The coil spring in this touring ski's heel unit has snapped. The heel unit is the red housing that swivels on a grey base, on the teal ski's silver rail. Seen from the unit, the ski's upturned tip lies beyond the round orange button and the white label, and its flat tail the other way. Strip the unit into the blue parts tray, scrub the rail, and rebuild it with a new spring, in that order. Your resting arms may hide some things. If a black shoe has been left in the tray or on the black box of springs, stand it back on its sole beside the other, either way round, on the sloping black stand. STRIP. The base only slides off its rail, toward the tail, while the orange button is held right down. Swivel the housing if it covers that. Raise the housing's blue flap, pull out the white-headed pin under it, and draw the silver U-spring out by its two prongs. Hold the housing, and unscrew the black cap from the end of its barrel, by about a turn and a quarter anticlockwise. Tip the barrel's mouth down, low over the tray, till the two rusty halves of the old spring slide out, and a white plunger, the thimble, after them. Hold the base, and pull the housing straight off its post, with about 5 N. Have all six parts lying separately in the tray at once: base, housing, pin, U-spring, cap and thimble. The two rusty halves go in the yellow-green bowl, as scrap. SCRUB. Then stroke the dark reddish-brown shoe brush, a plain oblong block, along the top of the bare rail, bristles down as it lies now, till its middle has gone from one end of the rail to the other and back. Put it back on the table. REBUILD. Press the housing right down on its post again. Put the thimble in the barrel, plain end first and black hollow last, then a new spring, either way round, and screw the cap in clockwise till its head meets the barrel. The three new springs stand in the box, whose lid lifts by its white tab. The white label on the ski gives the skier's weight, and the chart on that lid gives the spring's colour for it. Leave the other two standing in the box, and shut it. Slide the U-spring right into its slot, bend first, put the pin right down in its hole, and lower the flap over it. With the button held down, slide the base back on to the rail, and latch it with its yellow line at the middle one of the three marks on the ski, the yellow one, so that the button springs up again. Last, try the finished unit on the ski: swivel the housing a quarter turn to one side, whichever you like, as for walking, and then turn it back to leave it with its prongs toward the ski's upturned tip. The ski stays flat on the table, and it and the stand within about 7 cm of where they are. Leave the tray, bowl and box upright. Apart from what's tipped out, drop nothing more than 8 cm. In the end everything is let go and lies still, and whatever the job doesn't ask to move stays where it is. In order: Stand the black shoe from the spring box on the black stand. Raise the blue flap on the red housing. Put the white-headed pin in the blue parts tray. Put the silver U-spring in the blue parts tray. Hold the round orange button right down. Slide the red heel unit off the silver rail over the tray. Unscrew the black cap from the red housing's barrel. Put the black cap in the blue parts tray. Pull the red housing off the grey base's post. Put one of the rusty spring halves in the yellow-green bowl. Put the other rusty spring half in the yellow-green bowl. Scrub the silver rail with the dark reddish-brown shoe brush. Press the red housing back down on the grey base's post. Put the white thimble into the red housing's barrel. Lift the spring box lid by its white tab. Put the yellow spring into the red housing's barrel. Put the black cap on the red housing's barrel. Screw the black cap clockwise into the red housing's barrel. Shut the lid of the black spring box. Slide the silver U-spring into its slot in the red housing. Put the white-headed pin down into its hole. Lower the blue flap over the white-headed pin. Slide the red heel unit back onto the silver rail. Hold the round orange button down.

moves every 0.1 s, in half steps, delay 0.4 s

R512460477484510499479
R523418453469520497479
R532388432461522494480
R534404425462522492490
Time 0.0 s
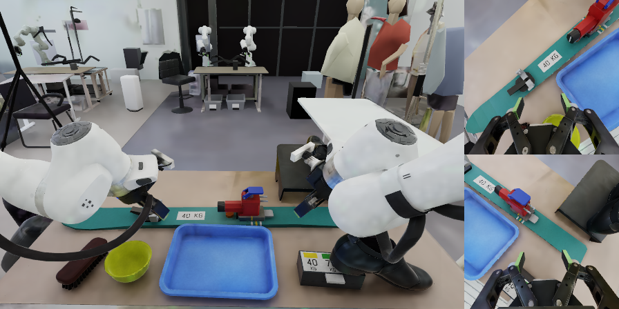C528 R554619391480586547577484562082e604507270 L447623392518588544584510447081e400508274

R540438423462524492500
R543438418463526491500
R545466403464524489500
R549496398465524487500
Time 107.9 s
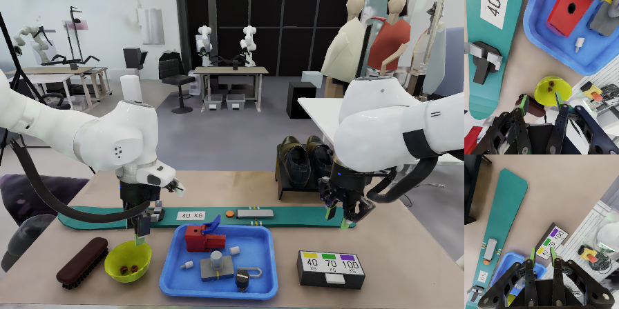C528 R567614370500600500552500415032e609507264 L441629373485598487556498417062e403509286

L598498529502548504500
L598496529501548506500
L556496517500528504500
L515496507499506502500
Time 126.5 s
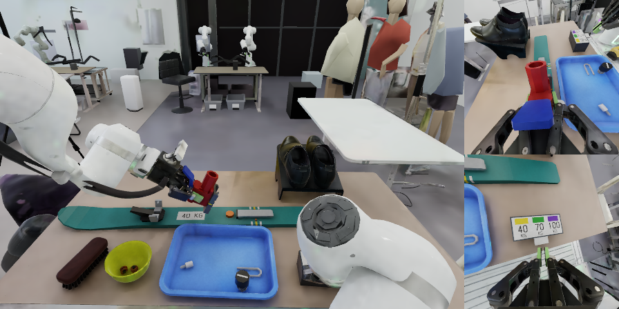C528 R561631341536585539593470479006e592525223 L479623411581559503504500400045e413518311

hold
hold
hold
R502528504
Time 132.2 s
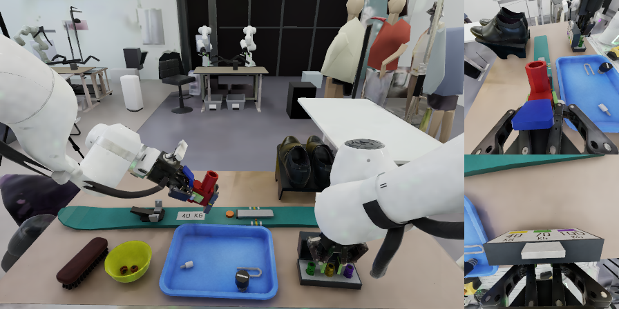C528 R563641357500600500600500492023e594508264 L479623411581559503504500400045e413518311

hold
R500462500
R500422500
R494388501498488503490
R489388502498476506490
R480398516498470511490
R473398523500466512490
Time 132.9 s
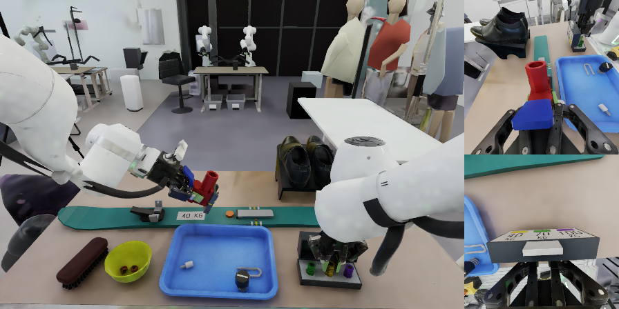C528 R563636357500600501600500492018e594509262 L479623411581559503504500400045e413518311

R462402530500466512490
R456406536500468512490
R448416545501466510490
R443422551501466510490
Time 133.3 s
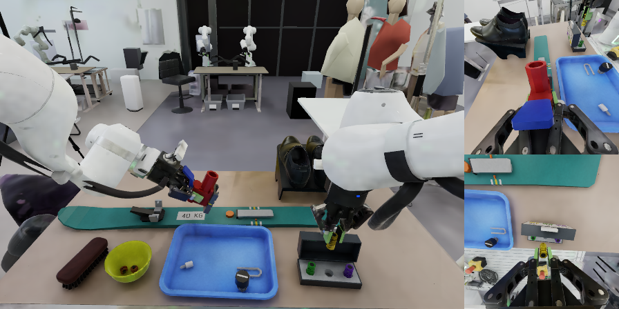C528 R560614360495600501599505511018e597510251 L479623411581559503504500400045e413518311

R437428554502468511490
R436432556502468511490
R431440560502466511490
R428444563503466509490
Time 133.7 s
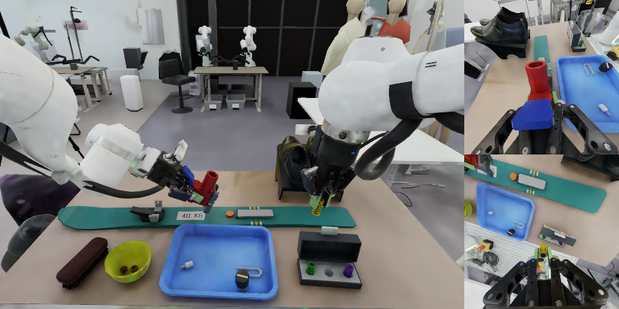C528 R550594368487599500593512535018e599509256 L479623411581559503504500400045e413518311

R423452567505468510490
R423458567505468510490
R421470568507468512490
R419476571508468510490
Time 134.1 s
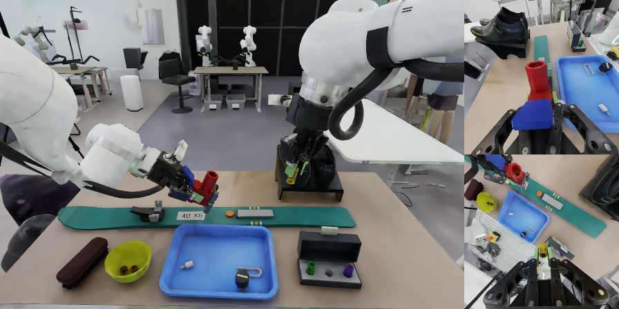C528 R536581379479598499580517558018e598507270 L479623411581559503504500400045e413518311

R416492572508468510490
R413502573508468510490
R421530568510468511490
R424548563512468510490
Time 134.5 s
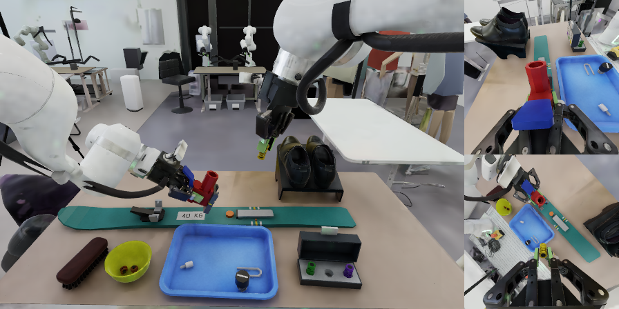C528 R520573393471596498561520576019e595509288 L479623411581559503504500400045e413518311

R439576544512468510490
R452592534512470510490
R471586519509480508490
R476572508506488506490
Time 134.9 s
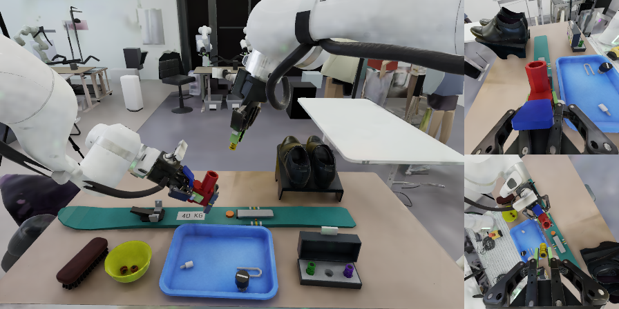C528 R502576407464593497539518590019e590515306 L479623411581559503504500400045e413518311

R486532500503494502490
R494510501
hold
hold
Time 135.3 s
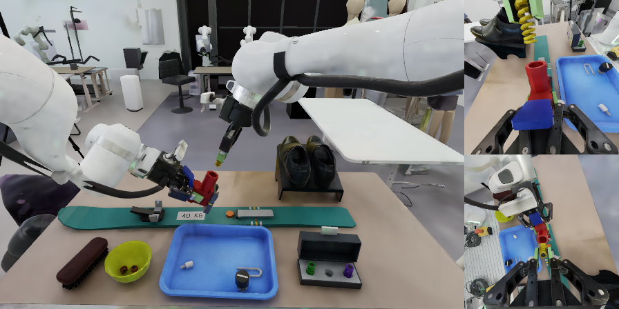C528 R493593412459591496521513597019e587521315 L479623411581559503504500400045e413518311

R503504499
hold
hold
hold
